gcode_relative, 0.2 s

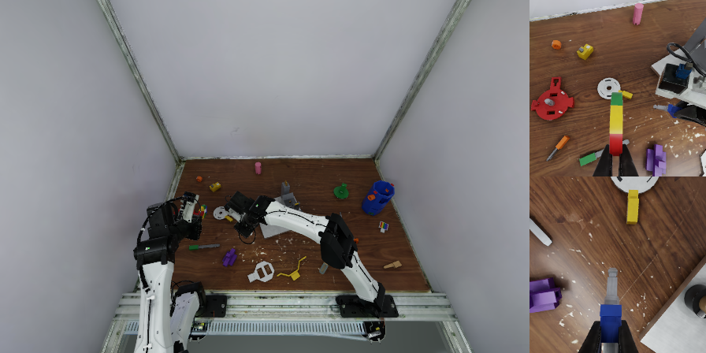R 266 149 99, 20 29 -94, 81 -59 -1, 15. L 236 299 239, 72 -20 -67, -26 -96 1, 8. Camera -130 49 910, 64 2 -77, 0 -100 -2

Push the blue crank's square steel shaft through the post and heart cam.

T1 G91 G1 X-0.9 Y1.5 Z27.6 A2.5 B-2.0 C0.0 S0.0
T2 G91 G1 X0.0 Y0.0 Z0.0 A0.0 B0.0 C0.0 S0.0
